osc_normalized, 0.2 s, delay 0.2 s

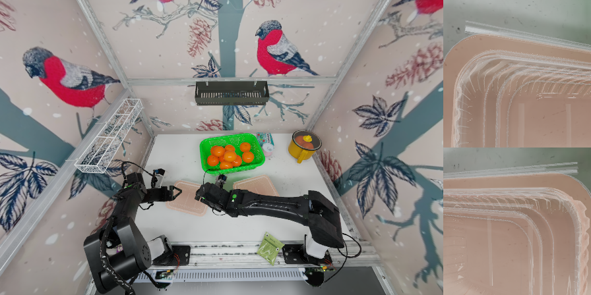R 217 139 116, 44 50 -75, -20 -75 -63, 92. L 255 309 89, 42 -53 -74, -20 -84 50, 91. Camera -50 58 804, 64 0 -77, -1 -100 -1

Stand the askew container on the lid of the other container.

[0.013, 0.057, -0.024, -0.007, 0.003, 0.000, -1.00, -0.017, -0.069, -0.014, -0.004, 0.007, 0.006, -0.97]
